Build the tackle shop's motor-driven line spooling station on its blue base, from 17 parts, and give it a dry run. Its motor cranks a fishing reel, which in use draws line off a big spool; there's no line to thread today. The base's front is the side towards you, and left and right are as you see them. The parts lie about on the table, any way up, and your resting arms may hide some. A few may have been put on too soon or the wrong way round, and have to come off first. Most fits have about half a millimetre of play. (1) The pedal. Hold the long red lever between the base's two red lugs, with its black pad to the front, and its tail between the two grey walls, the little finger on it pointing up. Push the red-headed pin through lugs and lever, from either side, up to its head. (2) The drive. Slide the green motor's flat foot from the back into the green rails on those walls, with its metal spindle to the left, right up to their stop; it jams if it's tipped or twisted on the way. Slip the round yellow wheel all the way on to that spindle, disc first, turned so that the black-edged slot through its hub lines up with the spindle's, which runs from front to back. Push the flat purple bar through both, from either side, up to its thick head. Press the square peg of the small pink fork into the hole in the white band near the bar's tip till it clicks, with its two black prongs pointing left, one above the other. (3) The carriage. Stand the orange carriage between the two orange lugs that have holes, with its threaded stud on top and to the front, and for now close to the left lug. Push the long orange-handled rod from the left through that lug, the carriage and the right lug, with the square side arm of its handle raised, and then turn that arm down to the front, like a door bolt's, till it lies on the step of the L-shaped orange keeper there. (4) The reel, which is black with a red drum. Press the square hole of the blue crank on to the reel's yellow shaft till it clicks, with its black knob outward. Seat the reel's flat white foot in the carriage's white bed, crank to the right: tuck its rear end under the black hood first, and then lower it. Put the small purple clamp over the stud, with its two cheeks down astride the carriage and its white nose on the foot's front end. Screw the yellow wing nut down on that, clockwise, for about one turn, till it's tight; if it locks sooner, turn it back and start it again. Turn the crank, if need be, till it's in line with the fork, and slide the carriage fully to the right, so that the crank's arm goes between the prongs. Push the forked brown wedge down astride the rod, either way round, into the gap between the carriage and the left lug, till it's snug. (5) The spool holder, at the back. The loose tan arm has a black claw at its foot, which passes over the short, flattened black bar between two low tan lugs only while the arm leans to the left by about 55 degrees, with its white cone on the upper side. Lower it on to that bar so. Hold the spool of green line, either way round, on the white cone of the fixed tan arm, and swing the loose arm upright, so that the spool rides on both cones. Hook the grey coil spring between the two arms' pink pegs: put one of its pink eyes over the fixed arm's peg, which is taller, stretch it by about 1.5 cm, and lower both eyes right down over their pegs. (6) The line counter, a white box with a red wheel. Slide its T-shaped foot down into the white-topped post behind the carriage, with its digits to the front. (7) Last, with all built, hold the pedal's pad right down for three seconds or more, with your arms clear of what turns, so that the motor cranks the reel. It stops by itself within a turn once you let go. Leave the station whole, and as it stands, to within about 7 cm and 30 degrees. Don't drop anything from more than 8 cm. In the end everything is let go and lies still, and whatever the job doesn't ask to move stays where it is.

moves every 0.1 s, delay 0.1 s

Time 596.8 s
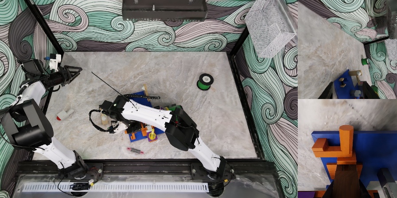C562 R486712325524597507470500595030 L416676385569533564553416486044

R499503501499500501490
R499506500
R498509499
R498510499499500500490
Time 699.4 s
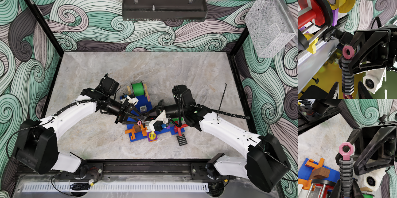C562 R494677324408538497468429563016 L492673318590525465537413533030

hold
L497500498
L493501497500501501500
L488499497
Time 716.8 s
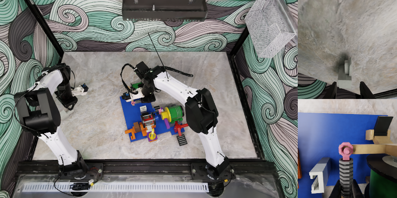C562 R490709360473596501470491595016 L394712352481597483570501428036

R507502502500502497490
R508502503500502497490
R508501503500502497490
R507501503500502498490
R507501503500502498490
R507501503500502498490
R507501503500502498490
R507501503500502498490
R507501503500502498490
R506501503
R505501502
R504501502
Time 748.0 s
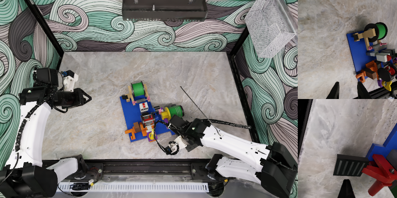C562 R543711309508598519448488585000 L433673344541581542589455500029

R494500505
R495499504
R496499503
R497498503
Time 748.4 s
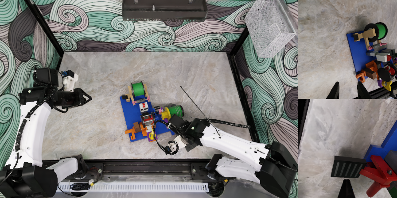C562 R542712310507598519448487584000 L433673344541581542589455500029

R498498502
R498498501
R498498501
R499498501
R498498501
R498498501
R499498501
R499499501
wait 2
R498501501
R497502501
R497504501
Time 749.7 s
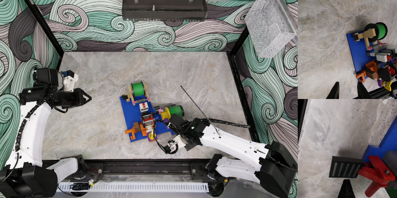C562 R542712310506598520448486584000 L433673344541581542589455500029

R497506500
R498506500
R500507499
R502509497
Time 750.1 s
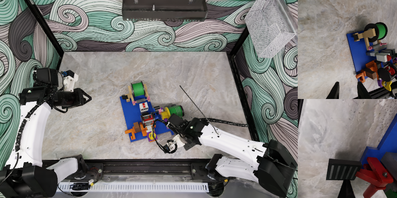C562 R541712311505598520448485584000 L433673344541581542589455500029

R504512495498500499500
R504515495
R504517495
R504518496
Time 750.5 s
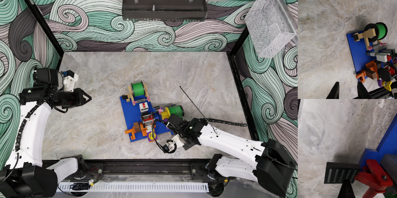C562 R540714312505598520448486584000 L433673344541581542589455500029

R504518496
R504514495
R505513494
R507515493
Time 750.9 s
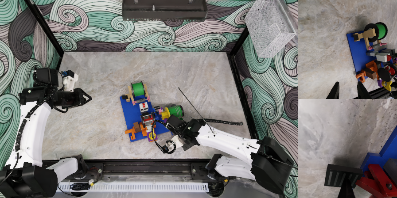C562 R540716312505598520448486584000 L433673344541581542589455500029

R508516493498500498500
R510516491497500497500
R511515488495500496500
R510512489496500496500
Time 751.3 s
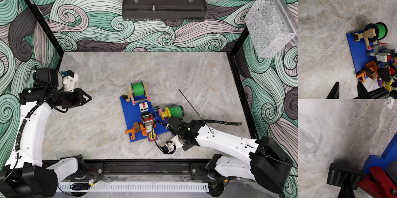C562 R540718312504598520448485584000 L433673344541581542589455500029

R510511489496500496500
R511511489496500496500
R511511489496500496500
R511511489496500496500
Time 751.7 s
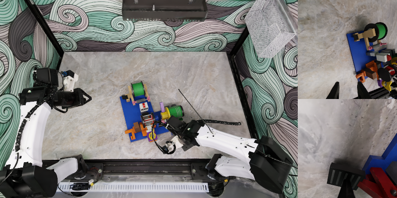C562 R540718312505598520448485584000 L433673344541581542589455500029

R511511489496500496500
R509509490496500497500
R507506492497500497500
R507506492497500497500
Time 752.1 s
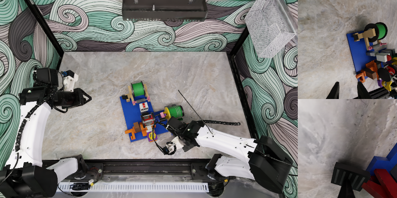C562 R541720311506598519448486584000 L433673344541581542589455500029

R507506492497500497500
R507506493497500498500
R507506493497500497500
R507506493497500497500
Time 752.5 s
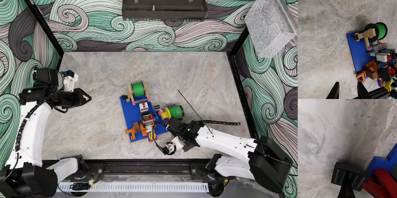C562 R541720311506598519448486584000 L433673344541581542589455500029

R507506492497500498500
R507506493497500498500
R507506493497500498500
R507506493497500497500
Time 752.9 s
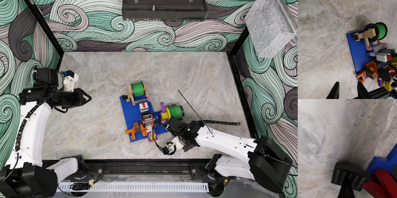C562 R541720311506598519448486584000 L433673344541581542589455500029

R507506492497500498500
R507506493497500498500
R507506493497500498500
R507506493497500498500
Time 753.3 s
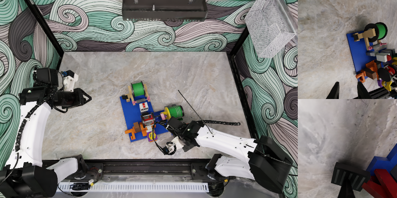C562 R541720311506598519448486584000 L433673344541581542589455500029

R506506493497500498500
R506506493497500498500
R507506493497500498500
R507506493497500497500
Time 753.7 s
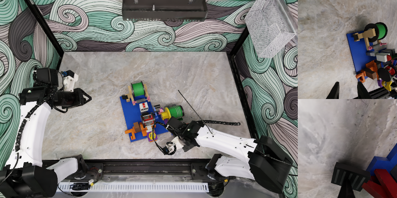C562 R541720311506598519448486584000 L433673344541581542589455500029

R507506493497500497500
R507506493497501498500
R507506493497500498500
R507506493497500497500
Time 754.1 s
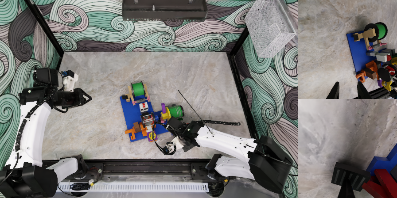C562 R541720311506598519448486584000 L433673344541581542589455500029

R507506493497500497500
R507506493497500498500
R507506493497500498500
R507506493497500497500
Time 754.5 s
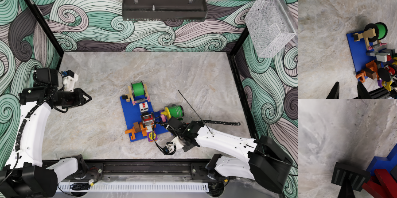C562 R541720311506598519448486584000 L433673344541581542589455500029

R507506493497500497500
R507506493497500498500
R507506493497500498500
R507506493497500497500
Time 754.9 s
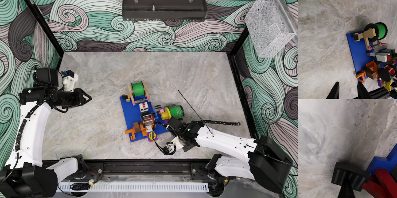C562 R541720311506598519448486584000 L433673344541581542589455500029

R507506493497500497500
R507506493497500497500
R507506493497500497500
R507506493497500497500
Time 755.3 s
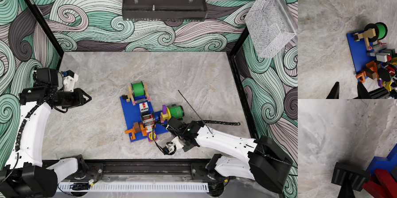C562 R541720311506598519448486584000 L433673344541581542589455500029

R507506493497500497500
R507506493497500498500
R507506493497500498500
R507506493497500498500
R506506493497500498500
R508495493497500497500
R509484493497500496500
R506469495497503498500
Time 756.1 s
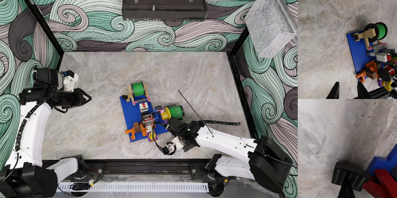C562 R542719310507598517448489585000 L433673344541581542589455500029

R500456501499505502500
R497462505499509505500
R499473505499512506500
R503484503497514505500
